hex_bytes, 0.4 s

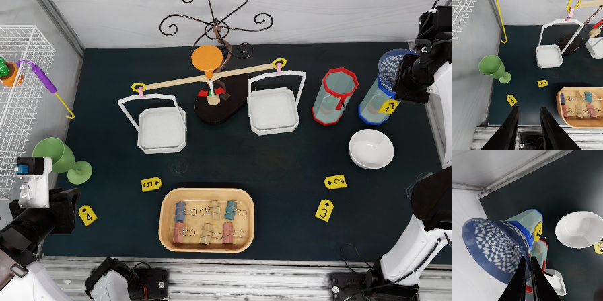R 384 669 434, 14 94 32, -26 34 -90, 5. L -363 597 166, 2 71 71, 100 0 -3, 30. Camera 876, -6 92 39, 100 7 0

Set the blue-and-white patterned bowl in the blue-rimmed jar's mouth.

80080F8037F97FE7FFB3F800800800800800800A84
